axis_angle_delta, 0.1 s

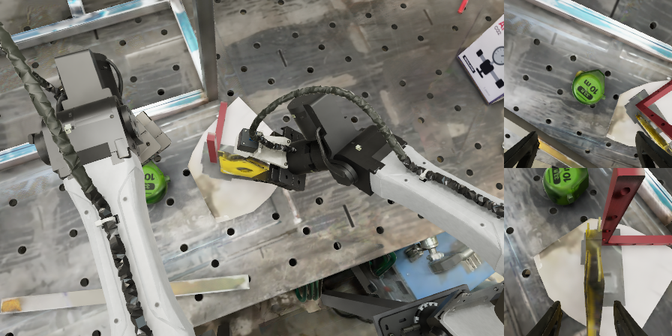R 371 36 70, 25 57 -78, 91 -41 -1, 50. L 412 258 165, 22 11 -97, 45 -89 0, 93. Camera 197 147 743, 25 -13 -96, -28 -96 6

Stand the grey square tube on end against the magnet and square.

right position: -0.6 -2.0 5.2; rotation: 0.20 -0.81 -0.55 0.9; gripper: 5.0
left position: 0.0 0.0 0.0; rotation: -0.70 0.72 0.00 0.1; gripper: 9.3
